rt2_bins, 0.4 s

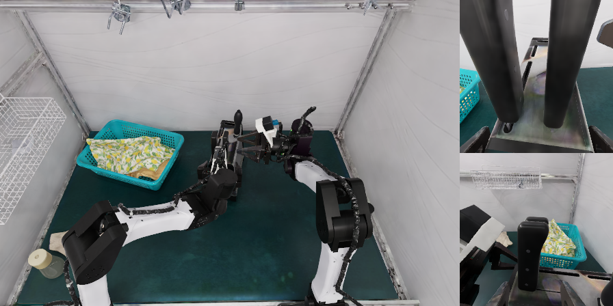R 426 -92 270, 7 100 1, 100 -7 1, 48. L 403 -31 200, 96 -6 -26, -7 -100 -1, 92. Camera -127 -46 878, 65 -1 -76, -2 -100 1

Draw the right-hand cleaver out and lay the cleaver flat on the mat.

0 128 128 128 128 129 128 122 128 127 128 128 128 128 15
